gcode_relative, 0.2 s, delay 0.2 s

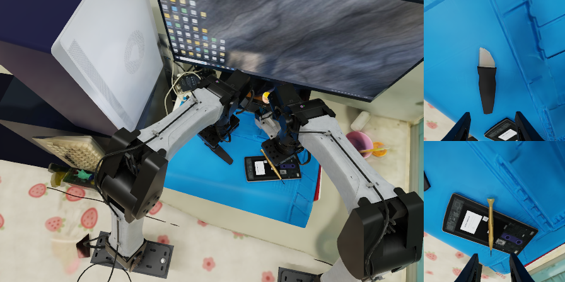R 324 -92 83, 2 1 -100, 65 -76 0, 37. L 349 79 73, 3 -1 -100, 83 -55 3, 52. Camera 43 39 807, 37 7 -93, 19 -98 0

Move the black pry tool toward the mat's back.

T1 G91 G1 X0.3 Y0.2 Z0.3 A0.0 B0.1 C0.1 S35.7
T2 G91 G1 X-0.3 Y0.2 Z-0.3 A0.1 B0.1 C-0.1 S52.0
